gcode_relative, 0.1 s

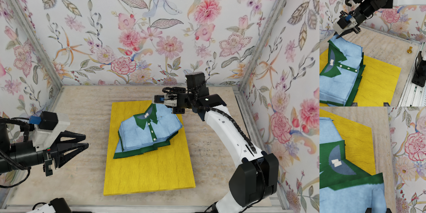R 395 -81 285, 49 69 -53, 76 -3 65, 12. L 107 132 446, 46 -81 -36, -87 -49 0, 24. Camera -133 -64 877, 64 0 -77, 0 -100 0

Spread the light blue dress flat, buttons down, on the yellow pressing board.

T1 G91 G1 X6.4 Y-1.5 Z-8.9 A-0.1 B0.8 C-0.6 S7.6
T2 G91 G1 X0.0 Y0.0 Z0.0 A0.0 B0.0 C0.0 S25.0
